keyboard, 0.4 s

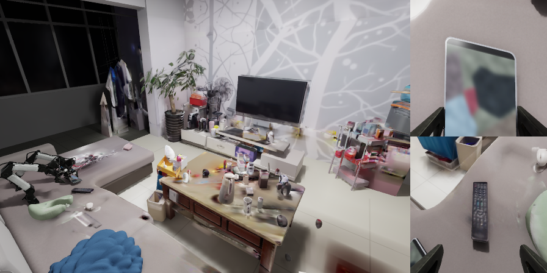R -1392 1206 1689, 81 59 -2, -2 -1 -100, 91. L -1458 1324 1863, 46 85 -24, -49 2 -87, 80. Camera 1366, 0 40 92, 100 0 0

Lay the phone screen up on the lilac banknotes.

R> x1 L> a38 r14 w33 q2 x41
